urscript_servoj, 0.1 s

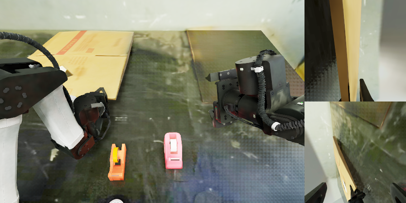R joints 30 65 37 -6 10 97, 320 -160 158, 79 25 -56, -53 -17 -83, 94. L joints -25 123 31 85 -28 -93, 429 198 65, 99 6 -10, 10 -1 99, 11. Camera -42 -2 515, 68 2 -73, 2 -100 -1
servoj([0.5255, 1.1423, 0.6535, -0.1114, 0.1814, 1.6904]) # right
rq_move(0) # right
servoj([-0.4364, 2.1462, 0.5426, 1.4882, -0.4951, -1.6169]) # left
rq_move(226) # left

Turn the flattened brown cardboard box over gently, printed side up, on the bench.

servoj([-0.4259, 2.1468, 0.5661, 1.4440, -0.4792, -1.6226]) # left
rq_move(255) # left
